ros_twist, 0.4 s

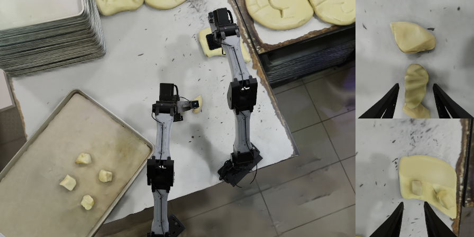R 444 -511 101, 26 -14 -96, -45 -89 1, 42. L 353 -196 25, -2 -35 -94, -82 55 -19, 66. Camera 96 46 1459, 15 -15 -98, -68 -73 0

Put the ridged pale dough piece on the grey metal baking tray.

right_twist: {linear: {x: 0.000, y: 0.000, z: 0.000}, angular: {x: 0.00, y: 0.00, z: 0.00}}
right_gripper: {position: 0.043}
left_twist: {linear: {x: 0.000, y: 0.000, z: 0.000}, angular: {x: 0.00, y: 0.00, z: 0.00}}
left_gripper: {position: 0.057}
